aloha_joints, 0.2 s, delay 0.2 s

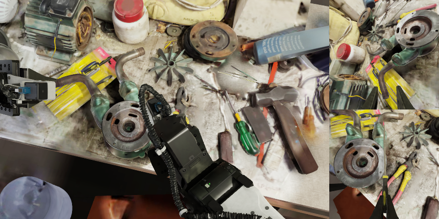R joints 52 92 58 -16 10 8, 281 3 126, 53 39 -75, 64 -77 4, 5. L joints 11 77 52 -37 44 90, 317 253 168, 46 -62 -64, -87 -17 -46, 27. Camera 72 -44 806, 37 9 -93, 23 -97 0
[0.196, 1.347, 0.908, -0.648, 0.769, 1.566, 0.29, 0.909, 1.598, 1.012, -0.282, 0.175, 0.137, 0.05]

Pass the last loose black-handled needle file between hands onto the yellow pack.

[0.063, 1.379, 0.836, -0.512, 0.838, 1.748, 0.29, 0.805, 1.658, 1.141, -0.296, -0.220, -0.222, 0.00]
